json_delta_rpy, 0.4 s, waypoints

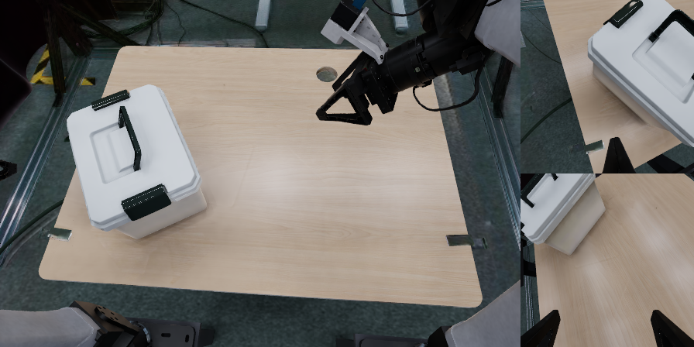R 371 -73 193, 5 73 -68, 88 -36 -32, 86. L 227 408 188, 53 -33 -78, -30 -93 19, 0. Camera 45 6 584, 44 6 -90, 7 -100 -4

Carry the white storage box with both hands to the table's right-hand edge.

{"right": {"position": {"x": 15.7, "y": 111.0, "z": -60.9}, "rotation": {"roll": 16.1, "pitch": -12.0, "yaw": 25.5}, "grip": 0.90}, "left": {"position": {"x": -4.4, "y": 1.7, "z": -73.7}, "rotation": {"roll": -6.4, "pitch": -11.9, "yaw": -10.1}}}
